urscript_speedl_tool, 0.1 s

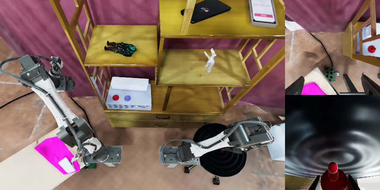R 482 1021 227, -43 90 4, -12 -1 -99, 40. L -389 672 444, 1 87 49, 100 0 -3, 92. Camera 983, -1 87 49, 100 1 0

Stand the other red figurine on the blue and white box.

speedl(in_tool([-0.006, -0.001, -0.024, -0.01, 0.02, 0.01]), a=5) # right
rq_move(152) # right
speedl(in_tool([0.000, 0.000, 0.000, 0.00, 0.00, 0.00]), a=5) # left
rq_move(0) # left
